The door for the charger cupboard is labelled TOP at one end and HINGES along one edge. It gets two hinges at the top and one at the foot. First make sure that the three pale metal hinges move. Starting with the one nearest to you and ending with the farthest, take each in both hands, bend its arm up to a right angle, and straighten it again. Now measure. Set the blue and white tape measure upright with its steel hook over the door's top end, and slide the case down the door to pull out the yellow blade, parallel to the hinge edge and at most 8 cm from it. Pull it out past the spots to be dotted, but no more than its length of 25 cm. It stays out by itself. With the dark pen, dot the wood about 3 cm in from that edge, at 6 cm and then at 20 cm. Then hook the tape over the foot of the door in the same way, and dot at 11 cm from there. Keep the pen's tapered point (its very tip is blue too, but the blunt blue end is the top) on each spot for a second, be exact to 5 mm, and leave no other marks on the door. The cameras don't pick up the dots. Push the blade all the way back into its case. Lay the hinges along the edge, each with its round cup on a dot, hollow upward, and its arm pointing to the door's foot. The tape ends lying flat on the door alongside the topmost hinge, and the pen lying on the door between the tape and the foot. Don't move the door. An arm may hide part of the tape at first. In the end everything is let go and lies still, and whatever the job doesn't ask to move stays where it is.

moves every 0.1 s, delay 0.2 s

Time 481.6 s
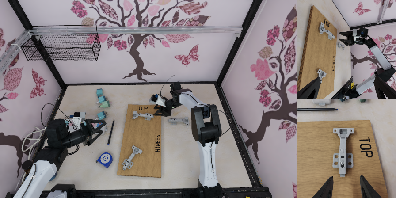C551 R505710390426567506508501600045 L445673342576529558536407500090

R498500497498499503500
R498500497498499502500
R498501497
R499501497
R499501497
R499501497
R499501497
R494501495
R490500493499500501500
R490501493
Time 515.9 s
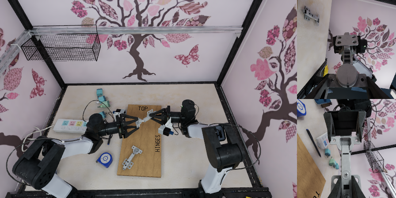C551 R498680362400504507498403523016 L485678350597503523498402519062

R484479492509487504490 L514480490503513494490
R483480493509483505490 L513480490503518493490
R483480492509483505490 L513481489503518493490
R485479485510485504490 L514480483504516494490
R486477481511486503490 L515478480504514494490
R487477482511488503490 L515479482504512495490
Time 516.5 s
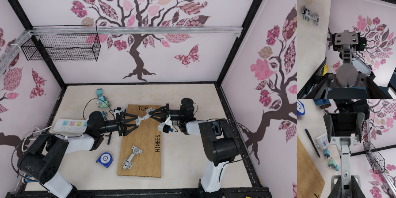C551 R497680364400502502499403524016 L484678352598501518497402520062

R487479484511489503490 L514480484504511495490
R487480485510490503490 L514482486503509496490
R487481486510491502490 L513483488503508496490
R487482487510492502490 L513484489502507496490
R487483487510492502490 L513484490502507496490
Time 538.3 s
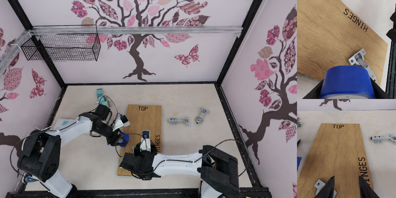C551 R494699337505548587600499495041 L467708344574567493530459414064

L511478521546522462490
L507479516543520466490
L504478513541518470490
L504476511534514476490
L504477509528511481490
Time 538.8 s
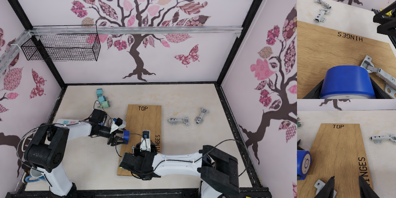C551 R494699337505548587600499495041 L468712348592539495502484401064

L504483507521508486490
L503488506516506489490
L502489505512505491490
L502488505511504492490
L502483505510504492490
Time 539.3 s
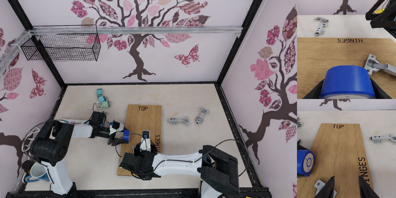C551 R494699337505548587600499495041 L469714349595531494495498400064

L502482505510503492490
L501482504509503492490
L501482504509503493490
L501482504508503493490
L501482504508503493490
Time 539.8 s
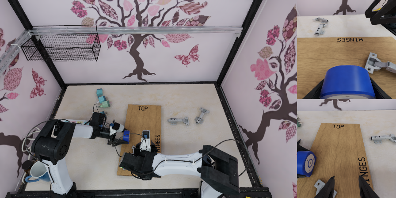C551 R494699337505548587600499495041 L469715349595531495494501400064

L501481504508503493490
L501482504508503493490
L501482504508503493490
L501481504508503493490
L501482504508503493490
L501482504508503493490
L501482504508503493490
L501482504508503493490
L501482504508503493490
L501483504507503494490
L501486503506502495490
L501489503505501497490
L501490504504501498490
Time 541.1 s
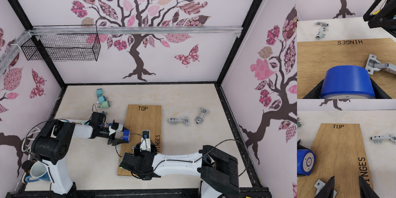C551 R494699337505548587600499495041 L469713349596527494493504400064

L501492503503501498490
L501492502503501499490
L501492503
L501493503
L501493503
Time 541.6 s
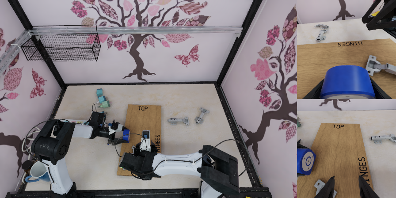C551 R494699337505548587600499495041 L469712350596526494492506401064

L501492503
L501493503
L501493503
L501495503
L501497503
L501500503
L501503503
L501504503
L501506502
L500506502
L500505501
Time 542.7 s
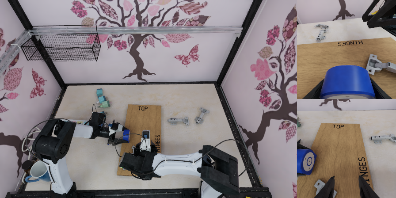C551 R494699337505548587600499495042 L469713350596525494492507401064

L500506501
L500507501
L500507500
L500508500
L500510500
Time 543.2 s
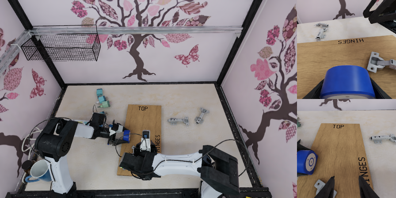C551 R494699337505548587600499495042 L469715350597525494491508401064

L500511500
L499513499
L500500500500500500490
hold
hold
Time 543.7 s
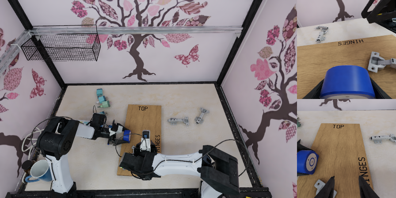C551 R494699337505548587600499495042 L470716351597522493490511401064

hold
L500500500500500500528
L500500500500500500528
L500500500500500500525
hold
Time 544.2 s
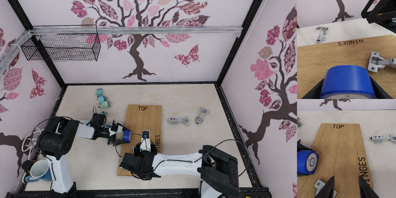C551 R494699337505548587600499495042 L470715350597522493490511401090

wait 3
L498497501
L495493501
L486475502
L479455503
L474437504
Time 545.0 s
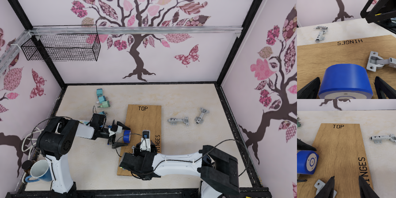C551 R494699337505548587600499495042 L468716350597523492490509401091

L472433499
L479452489496502501500
L487470482492502502500
L498480475487501509500
L503479477485500515500
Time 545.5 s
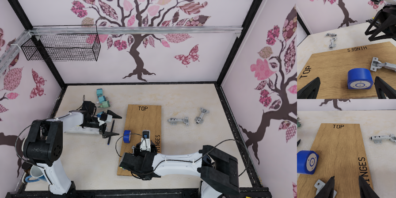C551 R494699337505548587600499495042 L459696356597523496492517402091

L504476479484496524500
L504476480481492532500
L500485481478485537500
L494493485477479539500
L487506491479472538489
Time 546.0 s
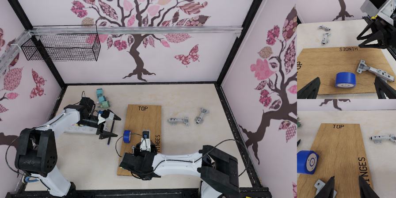C551 R494699337505548587600499495042 L460686348590544494494498400091

L482515496481467537489
L478519503486462534463
L475522506490458532469
L472520511496454527463
L471515515501452523478
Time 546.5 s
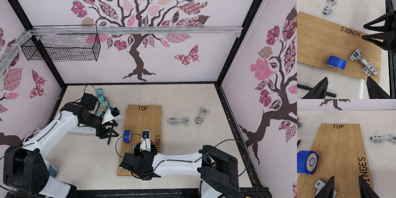C551 R494699337505548587600499495042 L457688344565576506530482406050

L470506521506450518489
L470499524510448514500
L469504525514448509500
L469510525517448505500
L469526524520449501500
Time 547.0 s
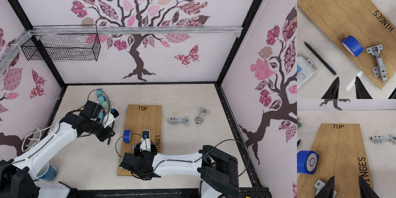C551 R494699337505548587600499495042 L451694345539588529571492430029

L472535527523450497500
L476533527524457495500
L482522529525463493500
L490503533524473493500
L495495532520481494500
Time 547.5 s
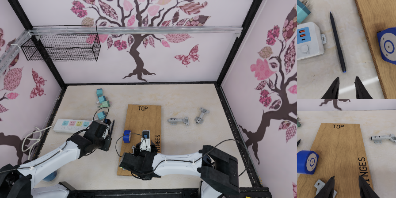C551 R494699337505548587600499495042 L441713344513585551596502473029

L497491530516487496500
L498493526513491498500
L496495520510493500500
L495495516508493501500
L494493513507493501500
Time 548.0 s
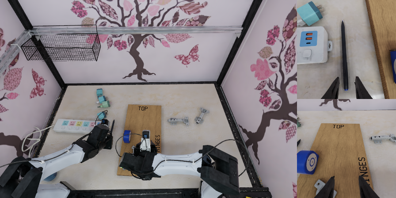C551 R494699337505548587600499495042 L441718351509577563599499487029

L493492512507493501500
L493492511507494502500
L492492511507494502500
L492492510506494502500
L492493510506494502500
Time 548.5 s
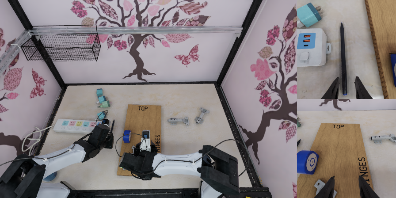C551 R494699337505548587600499495042 L442718352510576564599498487029

L492493509506494502500
L492493509506494502500
L492493509506494502500
L492493509506494502500
L492493509506494502500
L492494508505494502500
L493496506503495502500
L495498503502497501500
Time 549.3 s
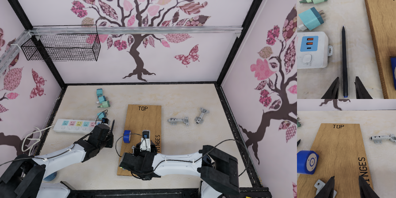C551 R494699337505548587600499495042 L441716354508574567599499490029

L497499502
L498499502
L498499501
L498500501
L497500501
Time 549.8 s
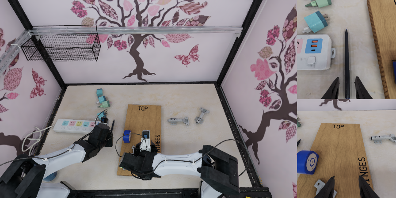C551 R494699337505548587600499495042 L440716354506573568600499492029

L498500501
L498500500
L498500500
L498500500
L498500500
L498500500
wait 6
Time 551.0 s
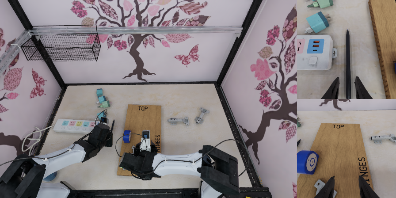C551 R494699337505548587600499495042 L440716355505573569600500492029

L501502503
L502504506
L503509512
L504511518500499500500
L505512524
L508509528503500498500
L509503530505501497500
L510501529506502497500
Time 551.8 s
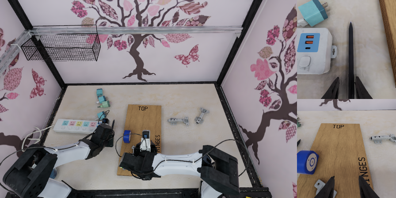C551 R494699337505548587600499495042 L439725357501576565600503495029

L509499523504503498500
L508500516502503498500
L507500509501503499500
L506500505500503499500
L506500504499503500500
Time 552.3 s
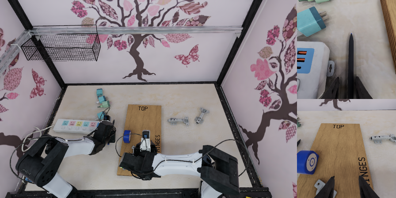C551 R494699337505548587600499495042 L440726364502572569600501497029

L506500503499504500500
L506500503499504500500
L506500503499503500500
L505500503499503500500
L505500503499503500500
L506500503499503500500
L506500503499503500500
L505500503499503500500
L505500503499503500500
L506500503499503500500
L506500503499503500500
L505500503499503500500
L505500503499503500500
L506500503499503500500
L506500503499503500500
L506500503499503500500
L506500503499503500500
L505500503499503500500
L505500503499503500500
L504500501
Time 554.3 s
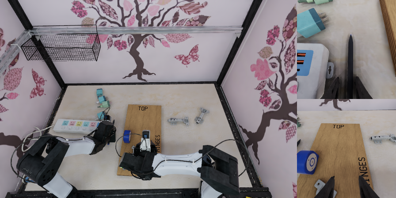C551 R494699337505548587600499495042 L440726365502572569600501496029

L503500501
L503500500
L503500500
L502500500
L502500500499502500472
L502500500499502500472
L502500500499502500489
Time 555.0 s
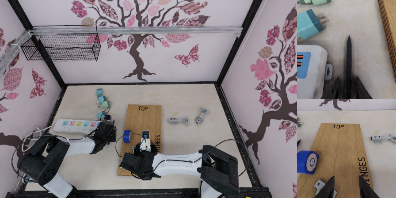C551 R494699337505548587600499495042 L441726365503572569600501495011

L502500500499502500493
L502500500499501500493
L502500500499501500493
hold
hold
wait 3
